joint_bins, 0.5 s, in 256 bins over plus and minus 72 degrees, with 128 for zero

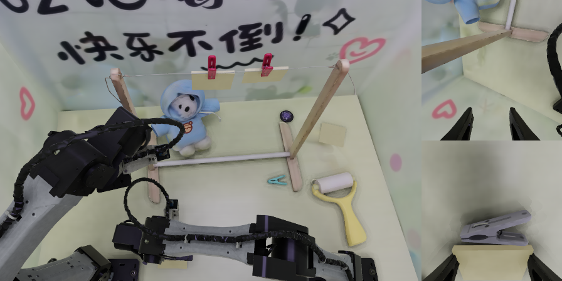R joints 82 132 105 -63 0 84, 61 123 14, 0 -2 -100, -3 -100 2, 77. L joints -37 73 85 -88 -24 42, 221 229 261, 42 19 -89, -87 -19 -45, 43. Camera -11 21 872, 41 0 -91, 0 -100 0

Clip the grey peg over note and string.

130 98 110 132 145 119 196 128 128 128 128 128 128 116
